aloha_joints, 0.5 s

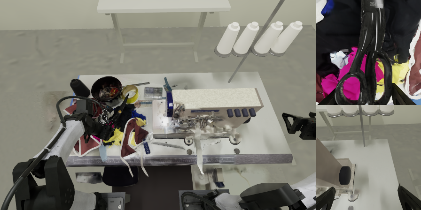R joints -65 92 96 -61 -49 -48, 272 -514 312, 84 -1 -54, -2 -100 -2, 92. L joints 6 96 59 -44 13 32, 324 228 57, 19 -20 -96, -46 -88 9, 71. Camera 57 -20 816, 47 -1 -88, -3 -100 0
[0.108, 1.676, 1.036, -0.763, 0.231, 0.562, 0.77, -1.137, 1.614, 1.677, -1.057, -0.855, -0.832, 1.00]

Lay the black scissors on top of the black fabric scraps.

[0.110, 1.673, 1.034, -0.764, 0.231, 0.564, 0.90, -1.137, 1.614, 1.677, -1.057, -0.855, -0.832, 1.00]
